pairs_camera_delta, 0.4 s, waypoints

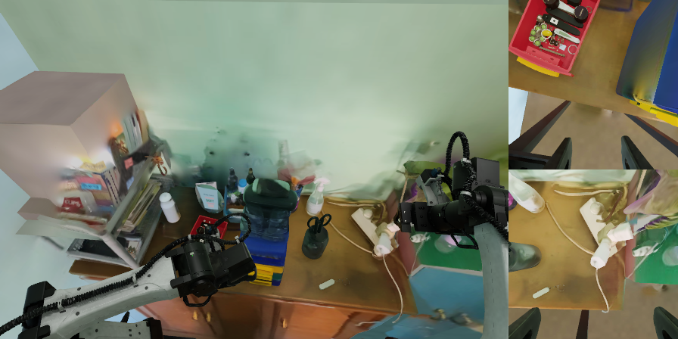R 413 131 614, 5 29 96, 100 5 -7, 94. L -97 274 654, -1 30 95, 99 -13 5, 42. Camera 831, 0 -70 -71

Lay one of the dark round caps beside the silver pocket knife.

L: position x=-97 y=-77 z=+90 rotation rx=+7.6 ry=-22.8 rz=-23.4 grip=+1
